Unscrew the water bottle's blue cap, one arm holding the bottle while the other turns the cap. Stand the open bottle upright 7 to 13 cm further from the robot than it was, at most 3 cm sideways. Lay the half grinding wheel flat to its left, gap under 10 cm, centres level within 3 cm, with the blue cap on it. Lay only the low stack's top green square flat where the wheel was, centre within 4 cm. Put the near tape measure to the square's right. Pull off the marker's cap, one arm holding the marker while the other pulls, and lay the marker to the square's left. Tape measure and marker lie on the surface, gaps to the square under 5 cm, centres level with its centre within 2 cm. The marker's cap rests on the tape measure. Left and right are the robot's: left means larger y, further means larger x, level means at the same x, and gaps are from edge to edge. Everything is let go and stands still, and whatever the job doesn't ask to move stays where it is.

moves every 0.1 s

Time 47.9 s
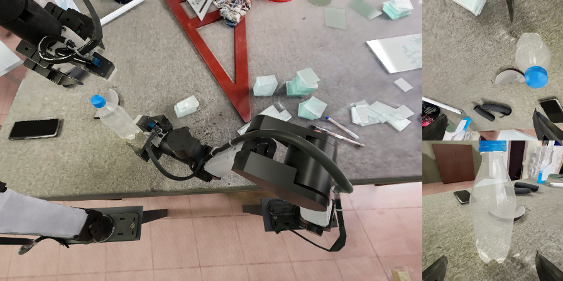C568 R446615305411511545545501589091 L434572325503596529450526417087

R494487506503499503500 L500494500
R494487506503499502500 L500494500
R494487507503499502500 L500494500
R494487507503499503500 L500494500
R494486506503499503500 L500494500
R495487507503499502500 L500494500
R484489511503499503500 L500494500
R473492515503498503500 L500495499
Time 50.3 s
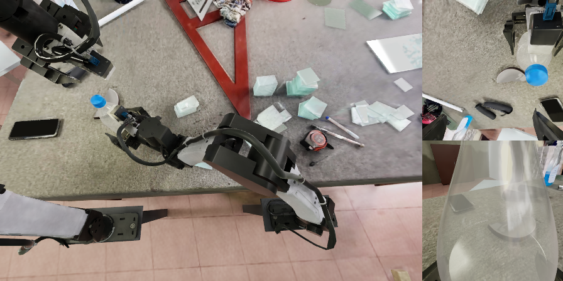C568 R427618314411510545545501589091 L434571325504595530450528418087

R495490505503498502500
R495489506503498502500
R495489505503498502500
R495489505503498502500
R495489505503498502500
R495489505503498502500
R495489505503498502500
R496491505503499501500
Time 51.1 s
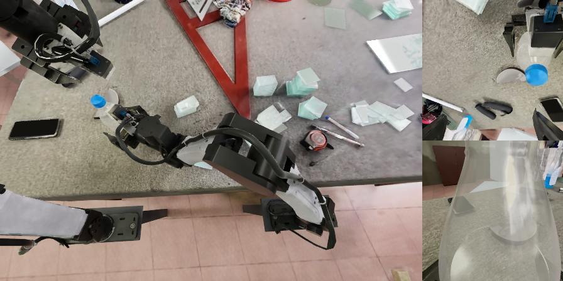C568 R426617315411508544544500590091 L434571325504595530450528418087

R498495505
R499498503
hold
hold
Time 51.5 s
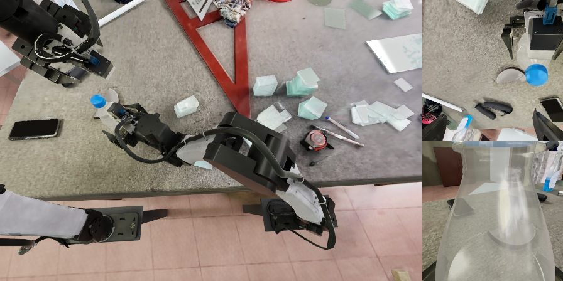C568 R426616315410507544544499590091 L434571325504595530450528418087

hold
R500500501500500500492
R500500501500500500492
R500500501500500500484
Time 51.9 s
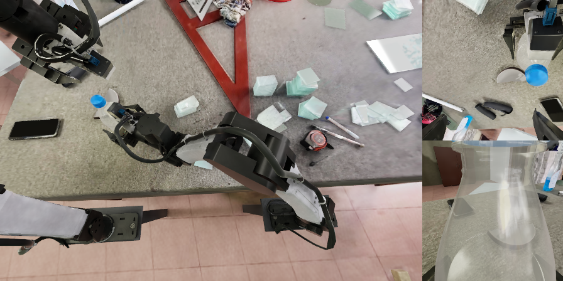C568 R426616315410507544544499590081 L434571325504595530450528418087

R500500501500500500484
R500500501500500500484
R500500501500500500484
R499500499500500500484
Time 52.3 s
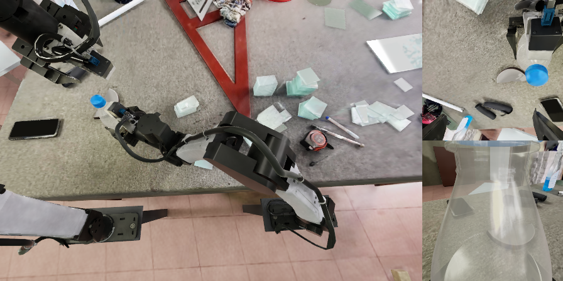C568 R426616316411507544544499590067 L434571325504595530450528418087

R499500499500500500484
R499500499500500500492
R499500499500500500492
R499490499500500502492
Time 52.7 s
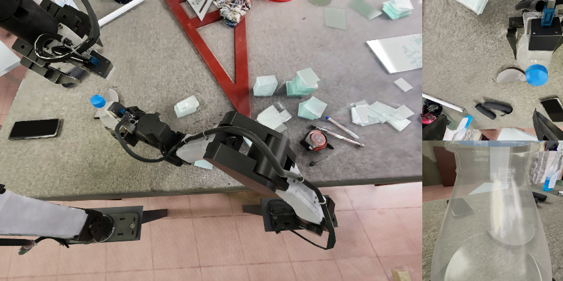C568 R426616316411507544544499590067 L434571325504595530450528418087

R499479499501500503490
R501466504504501505490
R502452508506502507490
R506450522511504507490
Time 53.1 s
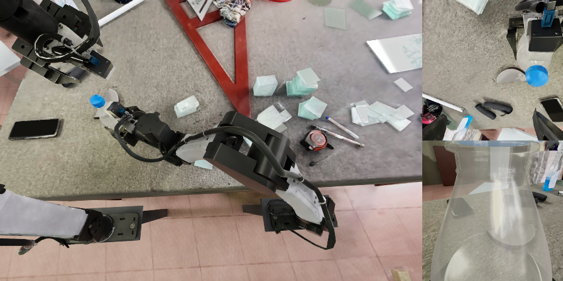C568 R426616316410508544544498590067 L434571325504595530450528418087

R509448537516507507490
R511448541517509508490
R510457544517510508490
R509471540517509506490
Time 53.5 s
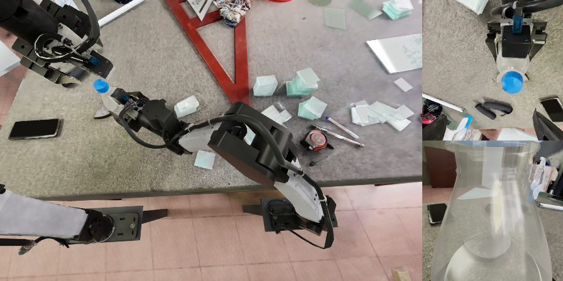C568 R429611328414501550550488586067 L434571325504595530450528418087

R505489526512507502490
R504499515507505501490
R501495506505503502490 L498513501496499501500
R500499504503503502490 L496527501491498502500
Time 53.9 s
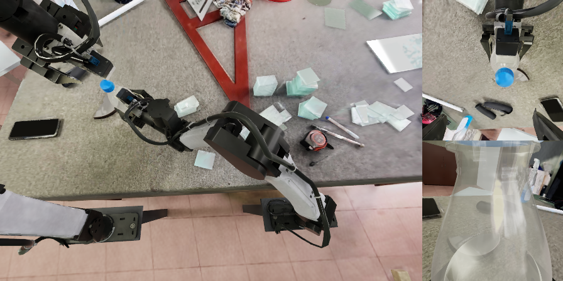C568 R430614333415499553552482583067 L434571324503595530450527418087

R501499504502503501490 L495537502489498502500
R501498503502503501490 L495541505490498502500
R502498503501503501490 L496540507492498501500
R502498503501503500490 L495536505492498501500
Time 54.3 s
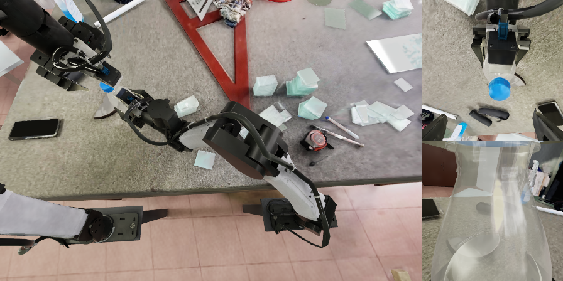C568 R430614333415498553552482583067 L434579325502597524450522416087

R502498503501503500490 L495527503493498501500
R502498503501503501490 L496524504495498501500
R502498503501503500490 L497525505496499501500
R502498503501503500490 L496526504495498500500
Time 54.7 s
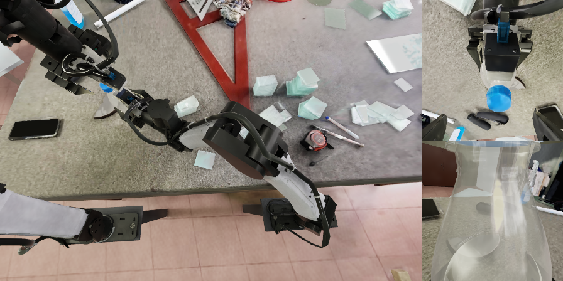C568 R430614333415498553552482583067 L434583326502597523450520416087

R502498503501503501490 L496523503495498500500
R502498503501503501490 L497521503496499500500
R502499503501503500490 L498522503496499500500
R502498503501503500490 L497522502496499500500
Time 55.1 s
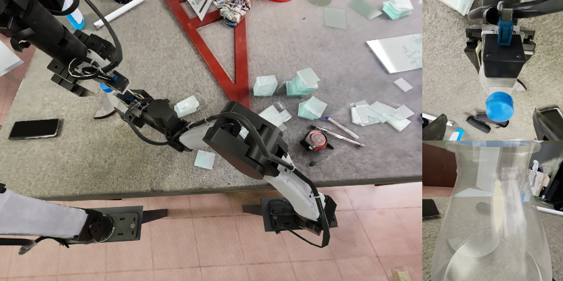C568 R430614333415498553552482583067 L434586327502598522450520416087

R502498503501503500490 L497519501496499500500
R502498503501503500490 L497515501496499500500
R502498503501503500490 L497513501497499500500
R502498503501503500490 L497512501497499500500
